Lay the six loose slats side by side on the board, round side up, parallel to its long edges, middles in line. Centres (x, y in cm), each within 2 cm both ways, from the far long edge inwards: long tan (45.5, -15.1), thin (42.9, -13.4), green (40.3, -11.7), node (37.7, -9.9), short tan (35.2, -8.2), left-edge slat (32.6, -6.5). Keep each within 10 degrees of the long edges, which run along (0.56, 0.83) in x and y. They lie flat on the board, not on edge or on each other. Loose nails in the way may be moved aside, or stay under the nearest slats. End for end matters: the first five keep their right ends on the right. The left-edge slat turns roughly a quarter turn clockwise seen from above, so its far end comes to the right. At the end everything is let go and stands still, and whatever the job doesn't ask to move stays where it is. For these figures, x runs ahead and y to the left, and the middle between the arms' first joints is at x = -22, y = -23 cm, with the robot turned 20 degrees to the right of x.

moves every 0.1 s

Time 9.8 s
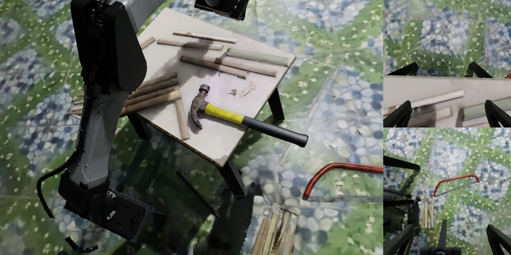C563 R603565270516589543593501462093 L504617391526589538583499445093

L500529496495498504500
L493526500496497504500
L493526500496497504500
L494526500495497504500
L494526500495498504500
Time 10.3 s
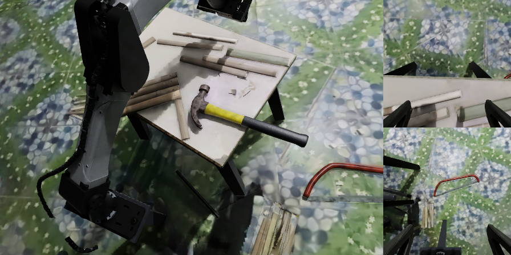C563 R603565270516589543593501462093 L506618390526589537584499445093

L494526500496498504500
L494525499496498504500
L495519499496499503500
L496512500497499502500
L497506500
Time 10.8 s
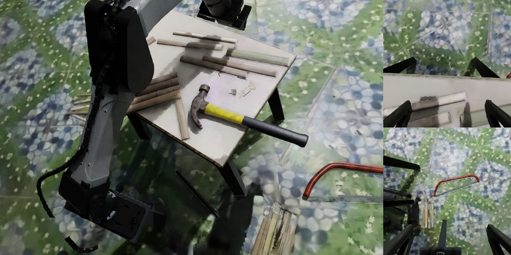C563 R603565270516589543593501462093 L504625389522592533584500446093

L499498501
L501492502
L502492502
L501494501
L500498500
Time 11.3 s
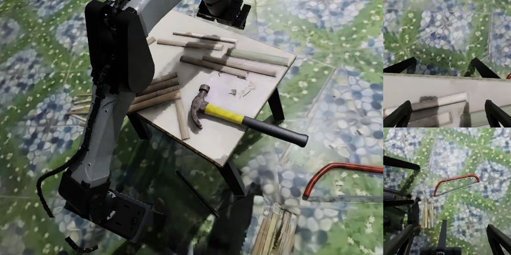C563 R603565270516589543593501462093 L504624390522592534585500447093

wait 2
L499508499499500501500
L498518499497499502500
L497526498496499503500
L496534497495499504500
L496534497495500504500
L497530497495500503500
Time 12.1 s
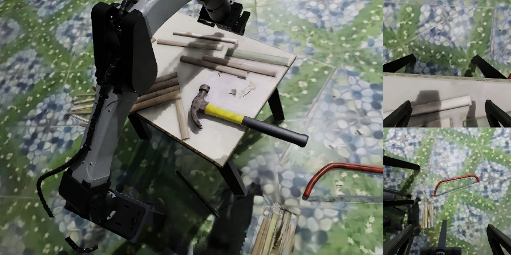C563 R603565270516589543593501462093 L504630389519593531585500447093

L497525497496500503500
L497522497497500502500
L498518498497500502500
L498517498497500502500
L499514499
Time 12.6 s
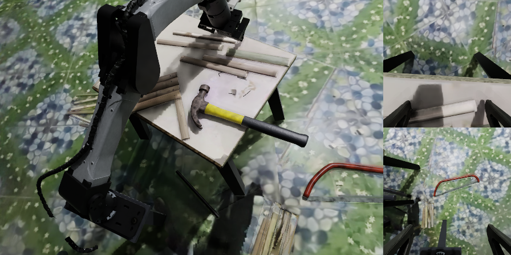C563 R603565270516589543593501462093 L503635389518594529585500447093

L499511499
L499508499
L499507500
L499508499
L499508499
L499507499
L499507499
L499507499
L499506499
L499506499
L499506498
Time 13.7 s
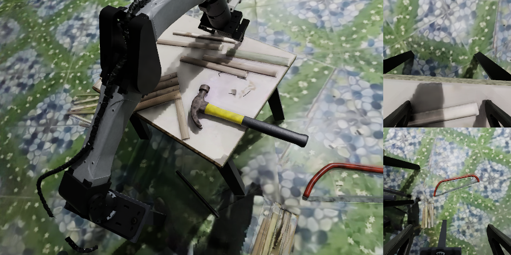C563 R603565270516589543593501462093 L503636389518594528585500447093

L494504500
L488501502500500500500
L482501505
L476501506
L472501506
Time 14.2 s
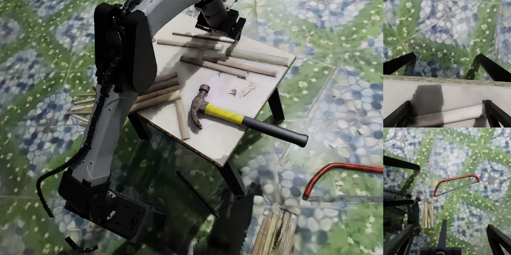C563 R603565270516589543593501462093 L500636392519593530585500448093

L471501505
L473500502497501501500
L475500500497501502500
L480499497497501502500
L483498495497501501500
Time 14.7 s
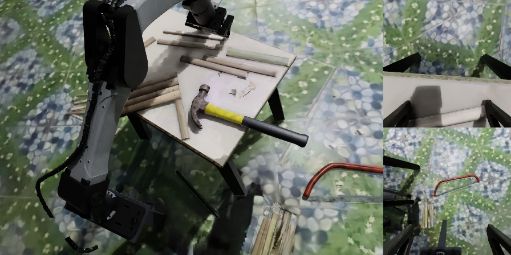C563 R603565270516589543593501462093 L493636395519593531585500448093

L488485496499501500500
L491471497502501499500
L492456498504499498500
L494441499507498496500
L491435503508490495500
